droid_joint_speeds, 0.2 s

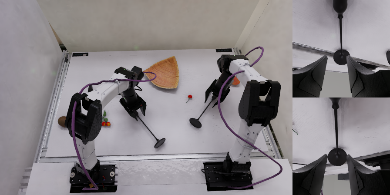R joints -3 120 95 -76 -8 37, 330 -274 80, -17 14 -97, -64 -77 0, 41. L joints -29 112 88 -72 12 -62, 257 93 98, -17 -13 -98, 57 -82 1, 42. Camera -97 42 888, 50 2 -87, -1 -100 -2

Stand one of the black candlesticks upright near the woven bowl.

[0.00, 0.02, 0.02, -0.02, 0.00, 0.01, 0.54, -0.04, 0.03, -0.06, 0.06, 0.01, -0.06, 0.54]
